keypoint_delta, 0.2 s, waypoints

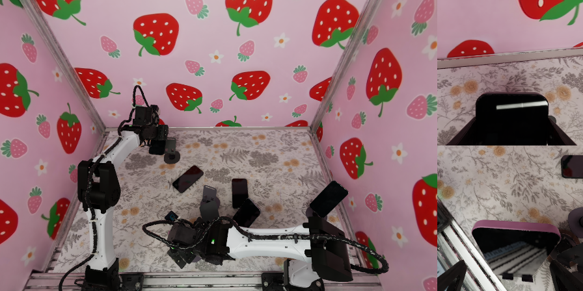R -116 771 231, -45 82 36, 64 1 77, 95. L -281 766 717, 11 71 69, 99 -2 -13, 71. Camera 917, -1 77 64, 100 1 0

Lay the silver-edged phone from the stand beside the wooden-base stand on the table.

R487501512499502502511501504 L446511473469516481552517476
